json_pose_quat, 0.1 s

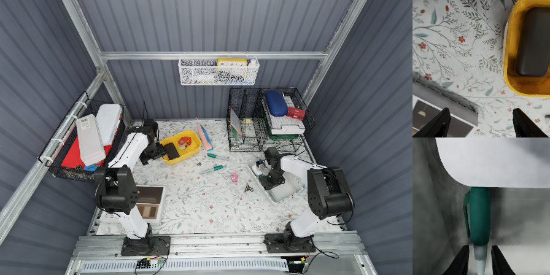R 251 -273 23, -4 -2 -100, 40 -92 0, 25. L 358 304 129, 15 8 -99, 51 -86 1, 73. Camera -123 55 895, 63 -1 -78, -2 -100 0
{"right": {"position": [0.251, -0.273, 0.023], "rotation": [0.006, 0.979, 0.204, -0.019], "gripper": 0.025}, "left": {"position": [0.358, 0.304, 0.129], "rotation": [0.018, -0.961, -0.262, -0.082], "gripper": 0.073}}

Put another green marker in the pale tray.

{"right": {"position": [0.251, -0.272, 0.038], "rotation": [0.006, 0.978, 0.206, -0.019], "gripper": 0.024}, "left": {"gripper": 0.072}}
